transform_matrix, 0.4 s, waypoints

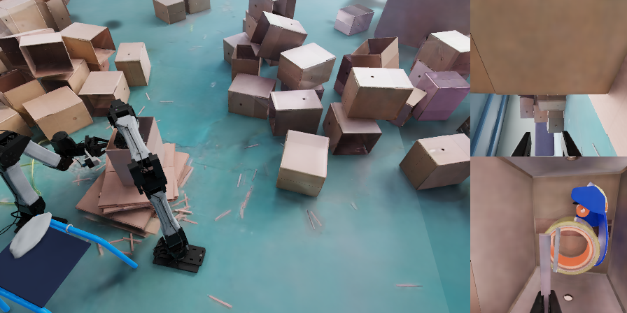R 287 -35 246, 12 25 -96, 22 -95 -22, 5. L 358 131 172, 44 -90 0, 0 0 -100, 28. Camera -362 -605 1079, 64 13 -76, 20 -98 1
right matrix: 0.968 0.222 0.122 0.287 0.187 -0.951 0.247 -0.035 0.170 -0.216 -0.961 0.246; gripper: 0.005
left matrix: -0.898 0.001 0.440 0.358 -0.440 0.003 -0.898 0.131 -0.002 -1.000 -0.002 0.172; gripper: 0.028

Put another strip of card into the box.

right matrix: 0.983 0.182 -0.004 0.282 0.181 -0.977 0.111 -0.050 0.016 -0.110 -0.994 0.188; gripper: 0.000
left matrix: -0.899 0.002 0.439 0.358 -0.439 0.003 -0.899 0.131 -0.003 -1.000 -0.002 0.172
